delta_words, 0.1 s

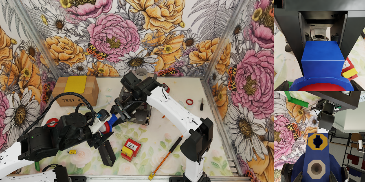R -110 574 308, -74 51 -43, 61 23 -76, 32. L -135 576 293, 56 59 59, 59 22 -78, 83. Camera 883, 0 77 64, 100 1 0

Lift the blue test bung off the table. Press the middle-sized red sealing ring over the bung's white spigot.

R right 2 down 5 away 4 tipaway 1 cw 1 tipright 1 close 32 L left 13 up 5 near 12 tipaway 0 open 1
